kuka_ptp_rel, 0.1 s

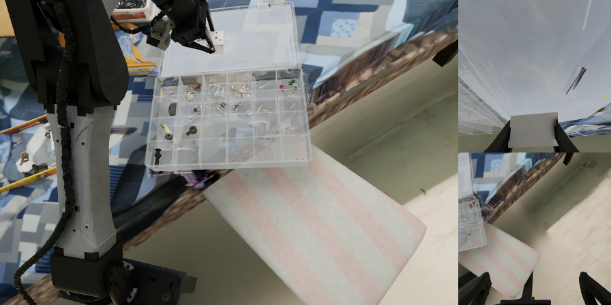R joints -12 77 98 -83 -6 -10, 278 -273 325, 47 0 -88, -1 -100 -1, 93. L joints 3 144 130 -70 25 -99, 512 184 65, 11 -42 -90, 98 19 3, 41. Camera 54 -6 559, 37 17 -91, 20 -97 -10

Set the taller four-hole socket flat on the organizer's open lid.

L: PTP_REL {A1 0.00, A2 0.11, A3 -0.25, A4 0.39, A5 0.21, A6 -0.24}
L: GRIP(35.8)
